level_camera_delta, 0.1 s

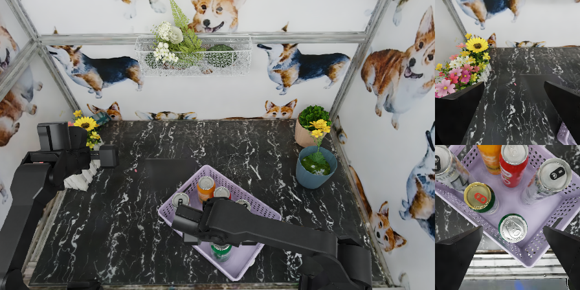R 3 712 265, 1 94 34, 100 -1 0, 86. L -363 590 461, -1 64 77, 100 0 2, 86. Camera 880, 0 77 63, 100 1 0

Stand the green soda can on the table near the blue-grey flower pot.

R503527499500505501500 L500500500
